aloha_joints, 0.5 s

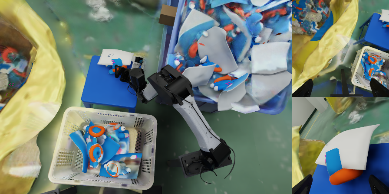R joints 25 160 80 59 7 43, 547 -105 465, 89 27 -37, -1 -79 -61, 94. L joints 14 77 97 -84 6 10, 274 380 877, 44 0 -90, 3 -100 1, 95. Camera 53 -8 1300, 34 -19 -92, -24 -96 11
[0.237, 1.349, 1.690, -1.465, 0.104, 0.182, 1.00, 0.428, 2.800, 1.390, 1.024, 0.123, 0.755, 1.00]

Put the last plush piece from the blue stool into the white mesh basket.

[0.237, 1.349, 1.690, -1.465, 0.104, 0.182, 1.00, 0.418, 2.867, 1.526, 0.923, 0.109, 0.734, 1.00]
